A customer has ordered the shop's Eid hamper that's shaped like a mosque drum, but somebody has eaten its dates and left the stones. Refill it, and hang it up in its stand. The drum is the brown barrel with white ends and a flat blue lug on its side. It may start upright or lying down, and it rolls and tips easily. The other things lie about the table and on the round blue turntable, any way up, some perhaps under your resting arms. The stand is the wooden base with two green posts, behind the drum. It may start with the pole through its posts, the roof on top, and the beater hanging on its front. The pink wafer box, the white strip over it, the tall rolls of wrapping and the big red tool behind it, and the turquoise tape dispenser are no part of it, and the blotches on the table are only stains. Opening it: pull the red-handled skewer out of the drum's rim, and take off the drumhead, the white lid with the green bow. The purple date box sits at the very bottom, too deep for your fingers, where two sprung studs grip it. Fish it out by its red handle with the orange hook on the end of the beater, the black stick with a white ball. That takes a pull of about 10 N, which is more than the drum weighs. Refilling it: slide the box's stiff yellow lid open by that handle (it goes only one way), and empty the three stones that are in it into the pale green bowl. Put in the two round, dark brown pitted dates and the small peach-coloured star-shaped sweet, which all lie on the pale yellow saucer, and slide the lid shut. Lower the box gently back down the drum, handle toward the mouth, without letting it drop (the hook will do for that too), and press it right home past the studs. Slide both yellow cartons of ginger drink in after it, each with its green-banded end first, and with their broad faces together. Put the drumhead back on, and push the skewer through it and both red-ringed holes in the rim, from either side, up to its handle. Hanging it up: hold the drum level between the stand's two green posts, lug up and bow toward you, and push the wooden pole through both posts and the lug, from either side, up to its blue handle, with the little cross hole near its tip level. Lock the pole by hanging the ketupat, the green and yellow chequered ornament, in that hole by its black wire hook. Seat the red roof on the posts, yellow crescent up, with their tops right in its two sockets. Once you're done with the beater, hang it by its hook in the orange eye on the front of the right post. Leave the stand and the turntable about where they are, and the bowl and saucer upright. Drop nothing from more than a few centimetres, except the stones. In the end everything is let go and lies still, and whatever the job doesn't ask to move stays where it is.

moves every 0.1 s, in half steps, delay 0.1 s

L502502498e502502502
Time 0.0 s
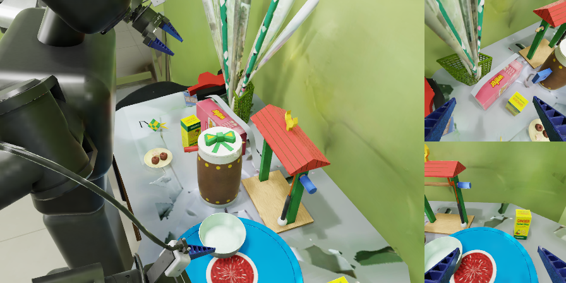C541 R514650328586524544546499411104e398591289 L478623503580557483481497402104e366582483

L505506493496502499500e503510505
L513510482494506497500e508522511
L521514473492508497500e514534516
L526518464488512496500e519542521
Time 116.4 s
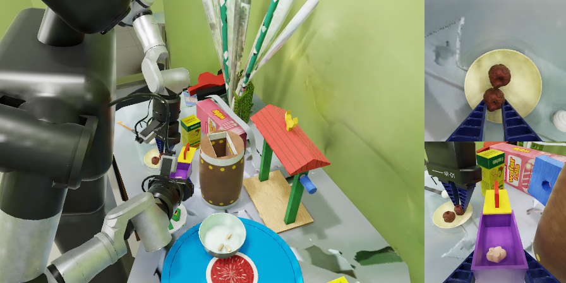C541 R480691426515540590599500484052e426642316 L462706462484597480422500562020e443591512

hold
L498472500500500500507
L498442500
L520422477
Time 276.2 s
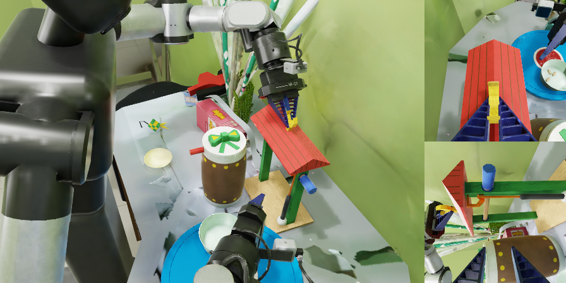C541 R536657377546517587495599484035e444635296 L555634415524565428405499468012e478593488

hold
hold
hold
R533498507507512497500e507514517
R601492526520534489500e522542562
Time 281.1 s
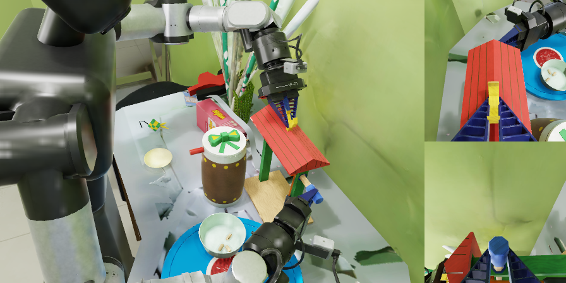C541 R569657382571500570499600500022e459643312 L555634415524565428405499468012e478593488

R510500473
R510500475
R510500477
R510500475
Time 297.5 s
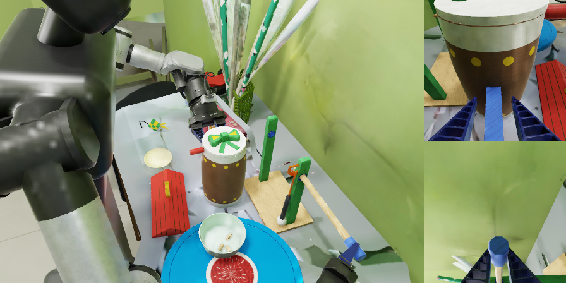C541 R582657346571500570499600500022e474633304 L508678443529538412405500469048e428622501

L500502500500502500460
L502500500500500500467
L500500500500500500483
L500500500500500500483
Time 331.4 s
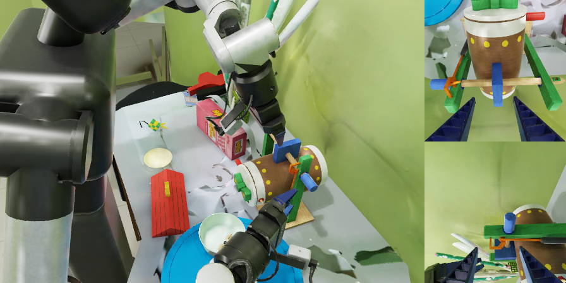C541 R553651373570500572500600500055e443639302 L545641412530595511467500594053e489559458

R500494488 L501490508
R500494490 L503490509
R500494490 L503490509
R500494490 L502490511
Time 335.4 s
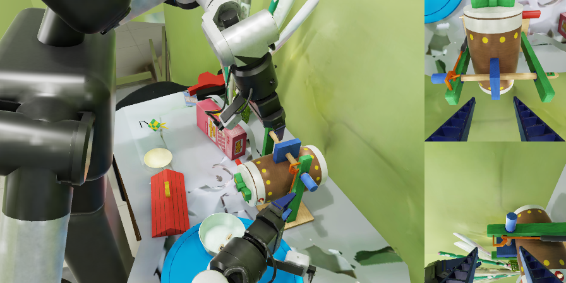C541 R551649369570500571500600500055e441638301 L545637413532594510467501594051e488556460

L486492514491526482500
L482494511491526482500
L484492512489528482500
L484494514489528482500e463520579
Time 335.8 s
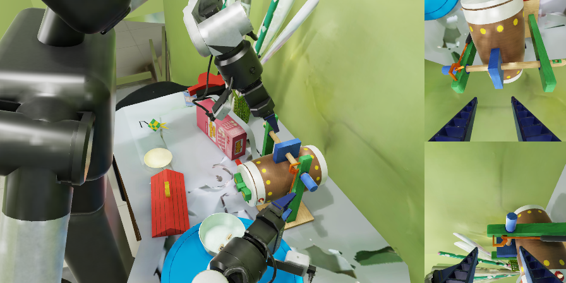C541 R551649369570500571500600500056e441638301 L545634416545589499483510598047e483554473

L488494512489526482500e462526575
L487494508489526482500
L493490509489526482500
L493492509489526482500
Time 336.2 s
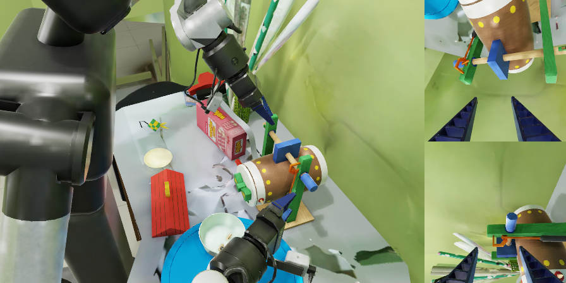C541 R551649369570500571500600500056e441638301 L543631419557580480507519598047e473558490

L496492512489526482500
L496494512488526484500
L500492512489524482500
L500494512489524482500
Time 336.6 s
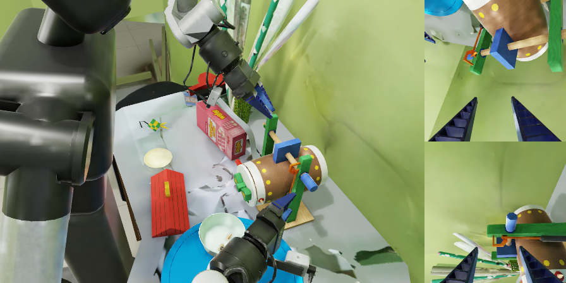C541 R551649369570500571500600500056e441638301 L544628421562569462530524592047e463561500

L497500508493514491500
L499504506
hold
hold
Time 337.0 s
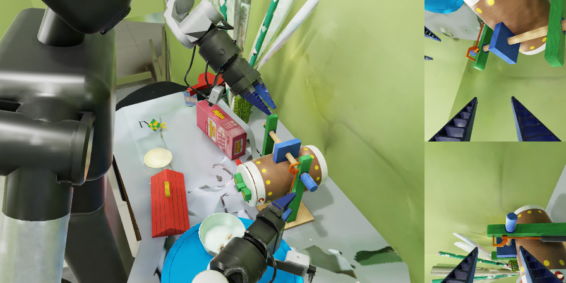C541 R551649369570500571500600500056e441638301 L544628423563563455539525589047e458563504

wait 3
L498504502e498500502
L490520513500502502500e489506508
L481542533499502506500e477516517
L468562550499502508500e464522525
L458574562496500510500e453526527
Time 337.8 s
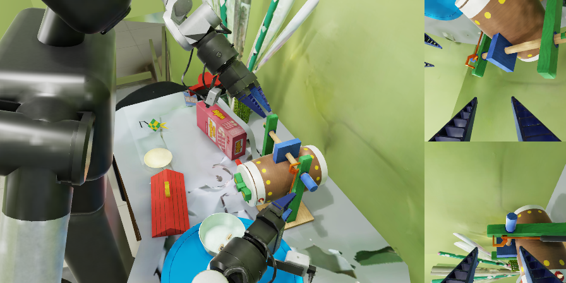C541 R551649369570500571500600500056e441638301 L541633426560564453540527588047e454565506

L444584572496500510500e443524529
L428590582498500510500e433520526
L415592588501500508500e426512523
L403588590501498508500e422504518
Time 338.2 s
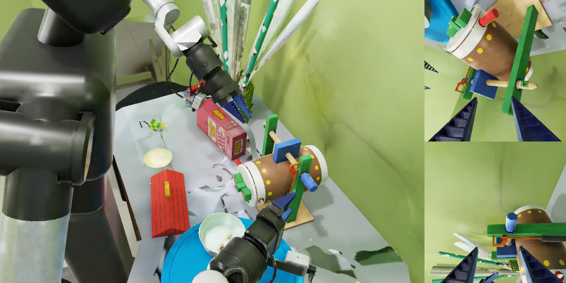C541 R551649369570500571500600500056e441638301 L528649441556566451540530586047e442569511

L392580590503498507500e423492512
L385570589505496507500e426482504
L379558586507496505500e434472498
L380544578510498504500e442466493
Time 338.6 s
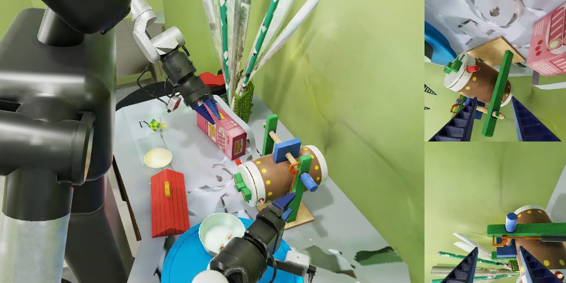C541 R551649369570500571500600500056e441638301 L506664459555569453539529587047e427567513

L385532571510496504500e455462489
L393524562512498504500e466460486
L405514552509498506500e476462486
L423506540510500504500e484468487
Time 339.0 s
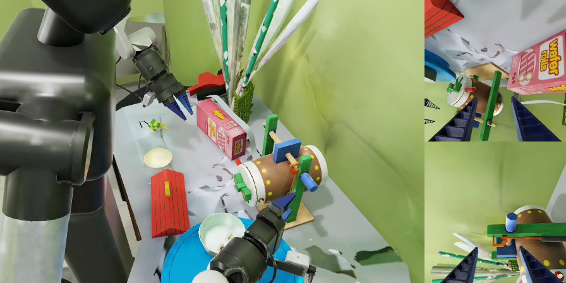C541 R551649369570500571500600500056e441638301 L486670472554573458538523589047e418561512

L445502530508500501500e491476491
L467502517e497486493
L487502508e498494498
L497500506
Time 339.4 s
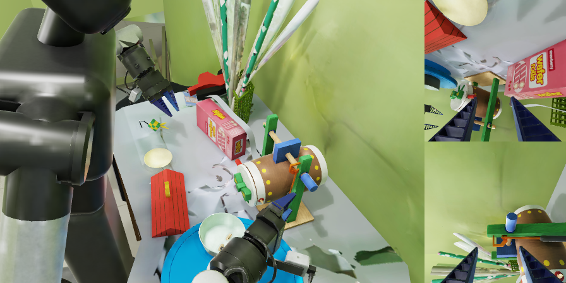C541 R551649369570500571500600500056e441638301 L474671477553575461538520590047e416556510

hold
hold
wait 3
L497506506e502502502
L485524520504498501500e505514507
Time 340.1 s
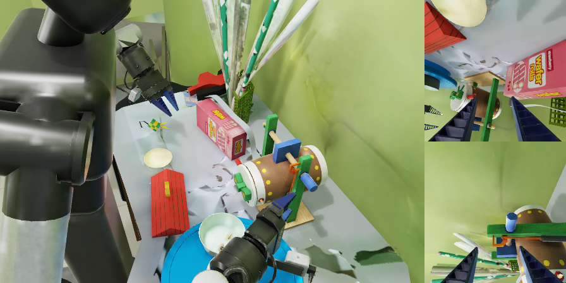C541 R551649369570500571500600500056e441638301 L473671478553575462538519591047e416556510

L467548539506496501500e508532511
L446566556508494501500e508548515
L428576572512492500500e501558516
L412578579514488498500e490562513
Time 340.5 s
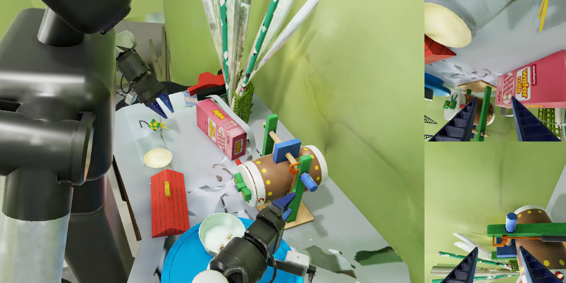C541 R551649369570500571500600500056e441638301 L466680487555576467536514592047e417563512

L402572580518488501500e478560509
L399560573520490503500e469550503
L416542559518492501500e470538499
L443526538512494500500e478524499
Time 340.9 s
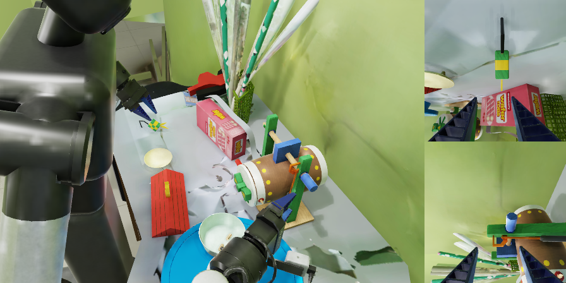C541 R551649369570500571500600500056e441638301 L450692501558579480530503595047e414573514

L475510514506496501500e490510498
L494502501
L500502498
hold
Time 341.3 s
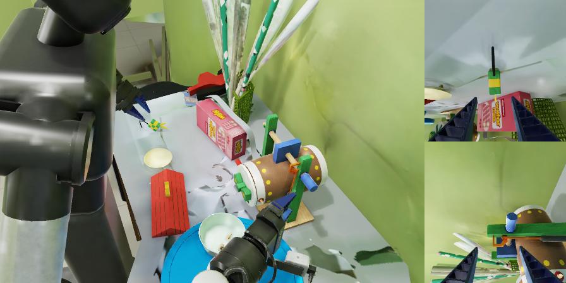C541 R551649369570500571500600500056e441638301 L443695506558580486527497596047e411576513

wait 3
L505508497
L511514496498500502500
L515516496
L517516497
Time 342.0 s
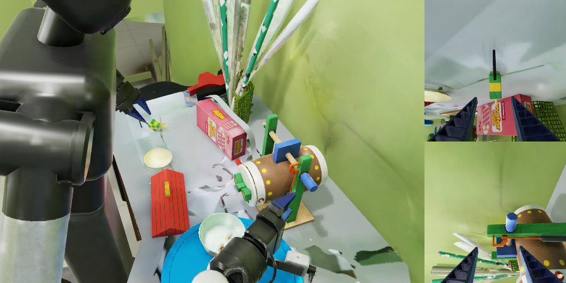C541 R551649369570500571500600500056e441638301 L444697505557581485527498596047e411577513

L515518494
L517516497
L516516499
L514516498
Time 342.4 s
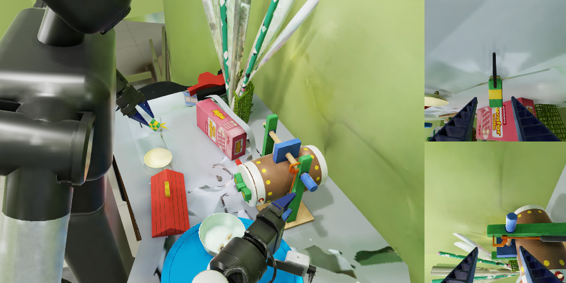C541 R551649369570500571500600500056e441638301 L447701505557581485527498596047e411580514

L515516496
L515516496
L510508500498500500462
L504502501498500500462
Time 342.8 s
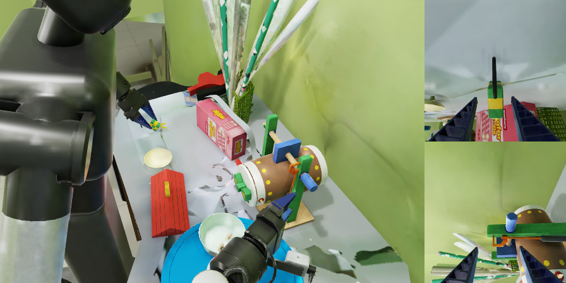C541 R551649369570500571500600500056e441638301 L449704504557581485527499596040e411583513

L502500500500500500476
L500500498500500500491
L500500498500500500491
L500500498500500500491
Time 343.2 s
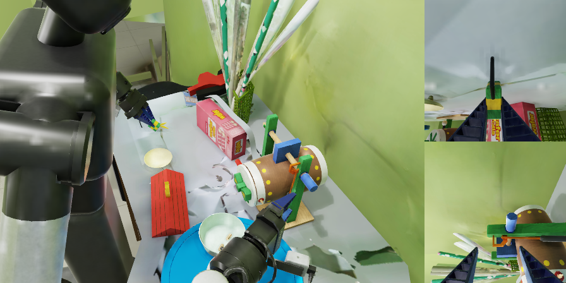C541 R551649369570500571500600500056e441638301 L449704504557581485527499596018e411583513

L500478498
L500454498
L498444502
L498446498
L496470497
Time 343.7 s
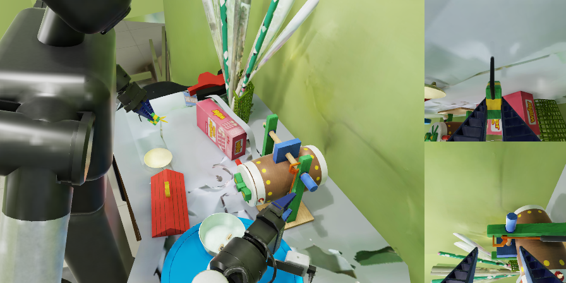C541 R551649369570500571500600500056e441638301 L450697504558580485527499596018e412576514

L498490498
hold
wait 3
L498470500512510502490
L498440500526522504490
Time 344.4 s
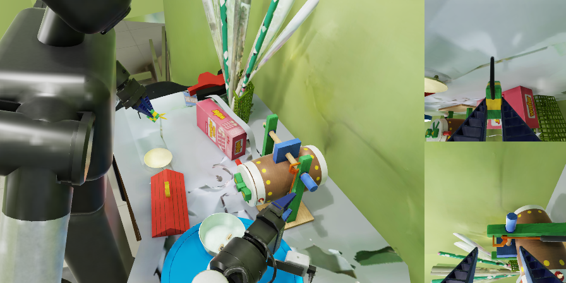C541 R551649369570500571500600500056e441638301 L450692504557581485528497596018e414571513

L498460498516514503490
L501490494
hold
hold
